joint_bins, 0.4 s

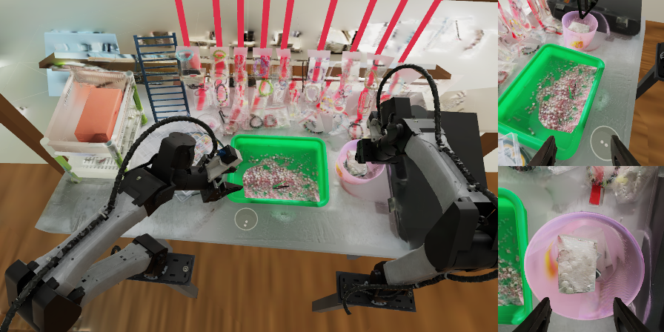R joints 7 91 75 -56 1 1, 349 -272 137, 30 3 -95, 9 -100 0, 59. L joints -28 51 42 -30 32 22, 200 105 209, 33 -78 -53, -92 -40 2, 51. Camera -125 49 871, 48 3 -87, 10 -99 2

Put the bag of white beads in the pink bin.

128 123 152 100 128 128 163 128 128 128 128 128 128 142
